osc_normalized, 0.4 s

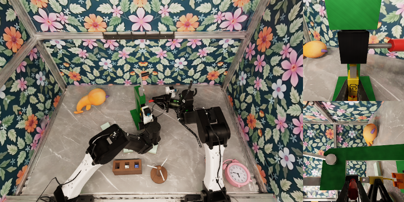R 474 -74 172, 30 96 -1, 1 -1 -100, 12. L 438 -9 110, 93 36 1, 36 -93 -1, 13. Camera -125 -60 885, 64 0 -77, -1 -100 -1

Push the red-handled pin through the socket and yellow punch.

[0.000, 0.000, 0.000, 0.000, 0.000, 0.000, 0.95, 0.003, -0.004, 0.038, 0.000, 0.000, 0.000, 1.00]
